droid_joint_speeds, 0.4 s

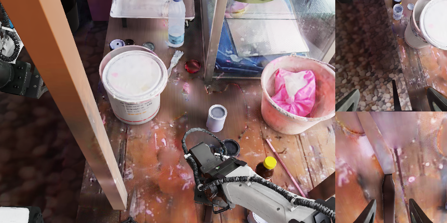R joints 47 94 52 -42 8 44, 213 -119 35, 17 -3 -99, 4 -100 3, 47. L joints 13 76 99 -83 7 11, 277 352 328, 50 -1 -86, 0 -100 2, 94. Camera -65 -57 865, 53 13 -84, 23 -97 0

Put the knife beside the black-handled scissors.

[0.00, 0.04, -0.05, 0.10, 0.00, -0.01, 0.51, 0.00, 0.00, 0.00, 0.00, 0.00, 0.00, 0.00]
